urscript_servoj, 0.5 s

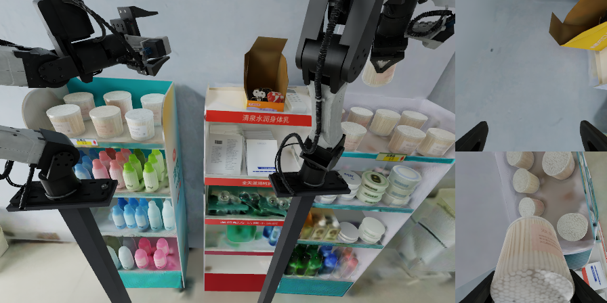R joints -55 60 82 -74 -5 66, 151 -500 301, 42 -46 -78, -74 33 -59, 69. L joints -52 36 25 19 -3 85, 189 83 320, 65 -74 15, 3 -18 -98, 93. Camera -418 -1 408, 81 -14 -57, -13 -99 6
servoj([-0.9568, 1.0460, 1.4380, -1.2927, -0.0850, 1.1458]) # right
rq_move(68) # right
servoj([-0.9037, 0.6223, 0.4428, 0.3293, -0.0486, 1.4830]) # left
rq_move(2) # left

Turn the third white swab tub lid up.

servoj([-0.8687, 0.9527, 1.5393, -1.4460, -0.3175, 1.2310]) # right
rq_move(97) # right
rq_move(0) # left
